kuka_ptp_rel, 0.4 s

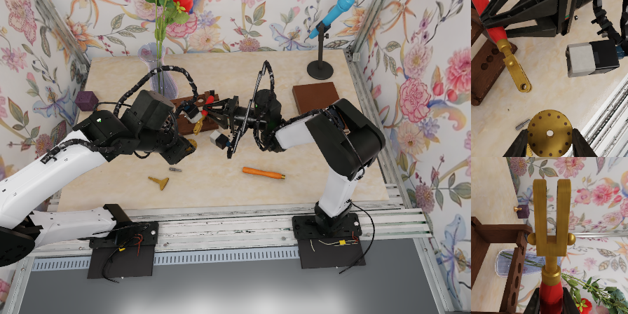R joints 33 101 40 58 -38 -90, 313 37 193, 30 95 -4, 4 3 100, 18. L joints -48 64 63 -55 2 1, 184 91 215, 37 -44 -82, -76 -65 1, 43. Camera -191 -34 829, 47 -1 -88, -4 -100 -1

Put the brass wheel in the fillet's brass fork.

R: PTP_REL {A1 0.02, A2 -0.07, A3 0.05, A4 -0.46, A5 -0.10, A6 -0.29}
R: GRIP(0.0)
L: PTP_REL {A1 -0.02, A2 0.04, A3 0.13, A4 0.11, A5 -0.35, A6 -0.28}
L: GRIP(0.0)
